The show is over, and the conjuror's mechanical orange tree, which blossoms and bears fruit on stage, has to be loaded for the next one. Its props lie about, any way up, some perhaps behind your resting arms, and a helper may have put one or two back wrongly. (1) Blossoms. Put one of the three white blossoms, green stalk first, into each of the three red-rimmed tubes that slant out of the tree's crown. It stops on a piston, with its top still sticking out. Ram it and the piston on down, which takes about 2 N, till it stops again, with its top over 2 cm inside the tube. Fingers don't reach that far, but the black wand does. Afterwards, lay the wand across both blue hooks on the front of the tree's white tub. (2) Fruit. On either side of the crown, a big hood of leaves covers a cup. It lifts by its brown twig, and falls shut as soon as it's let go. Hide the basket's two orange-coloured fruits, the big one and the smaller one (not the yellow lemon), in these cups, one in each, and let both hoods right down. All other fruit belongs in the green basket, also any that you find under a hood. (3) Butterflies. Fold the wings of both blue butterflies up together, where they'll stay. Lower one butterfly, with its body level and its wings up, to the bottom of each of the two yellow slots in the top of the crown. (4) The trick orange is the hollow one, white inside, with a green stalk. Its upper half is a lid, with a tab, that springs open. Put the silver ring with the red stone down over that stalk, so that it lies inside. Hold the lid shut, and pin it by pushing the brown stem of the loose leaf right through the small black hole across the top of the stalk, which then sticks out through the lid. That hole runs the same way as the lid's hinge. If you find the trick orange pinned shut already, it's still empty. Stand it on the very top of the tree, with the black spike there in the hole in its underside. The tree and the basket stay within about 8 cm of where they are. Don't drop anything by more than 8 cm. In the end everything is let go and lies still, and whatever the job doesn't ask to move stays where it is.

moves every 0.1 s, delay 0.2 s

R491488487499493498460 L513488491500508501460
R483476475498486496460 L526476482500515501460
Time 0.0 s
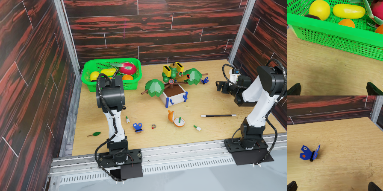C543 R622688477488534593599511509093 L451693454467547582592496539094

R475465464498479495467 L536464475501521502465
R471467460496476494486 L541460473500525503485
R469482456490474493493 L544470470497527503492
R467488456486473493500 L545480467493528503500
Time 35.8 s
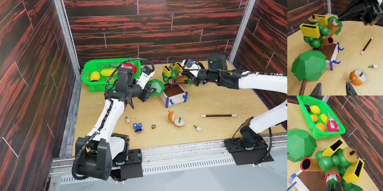C543 R550647447431536563543450575006 L515649419573532561563504422036

R509481482496499500495 L540484502519521486500
R507477480495495503495 L539482501520521486500
R503478480492490506495 L539481500521521485500
R499481480489485509495 L538482498521521485500
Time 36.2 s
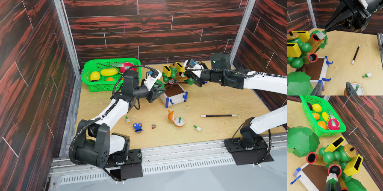C543 R553645442432540562541451577006 L527650421587517547546507412036

R497486485490487507495 L525480496518516488500
R495488484489485508495 L513478495515510491500
R493486481489482509495 L504479494511505493500
R494485480487480511495 L502487495507503496500
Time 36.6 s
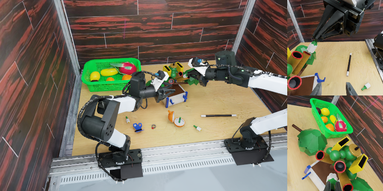C543 R554644438425542550534460585006 L536650422594503533532514406036

R493484477486478512495 L500494497503502498500
R492484475485476512495 L500498497
R491485474485475512495 L500499498
R492487475486476511495 L500500498
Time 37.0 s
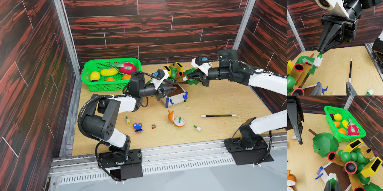C543 R555644435415541532523474594006 L536647421595499531531519407036

R493487475487478510495
R494486478488480509495
R495487480489482508495
R496487481489482508495
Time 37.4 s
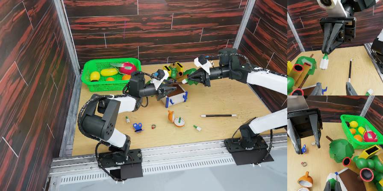C543 R553644430408537511507488599006 L537646421595499531530519407036

R497488481489482508495
R497487485491486506495
R498487489494490504495
R498486492497494503495
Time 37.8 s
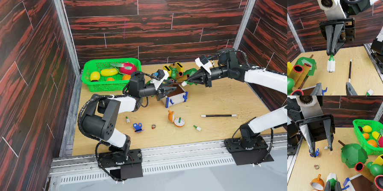C543 R553644427405532495494497600006 L537646421595498530530519407036

R499488494498496503495
R499491495498497502495
R499491496498497502495
R499491496498497502495
